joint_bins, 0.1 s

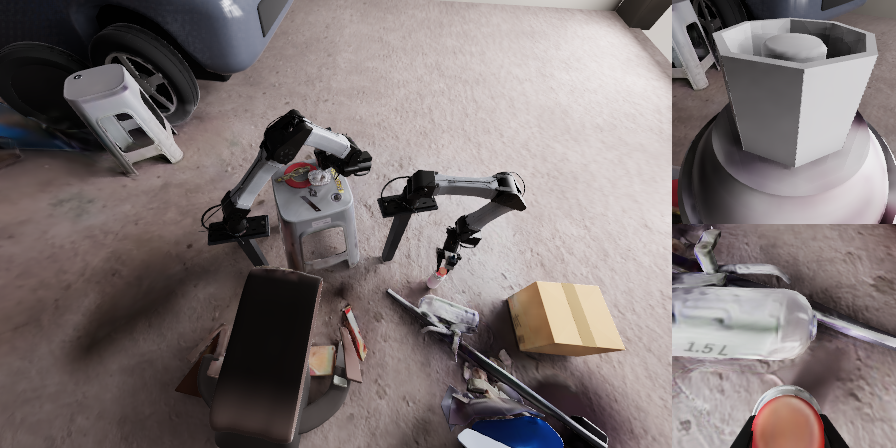R joints -107 178 69 7 45 110, -178 -487 -299, -64 34 -69, 51 86 -4, 36. L joints -73 137 96 -64 -72 -105, 271 -32 78, 89 35 -29, 36 -93 -2, 58. Camera -519 50 820, 51 -9 -86, -18 -98 -1

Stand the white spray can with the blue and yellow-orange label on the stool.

128 131 131 128 128 128 0 128 129 127 131 128 128 49
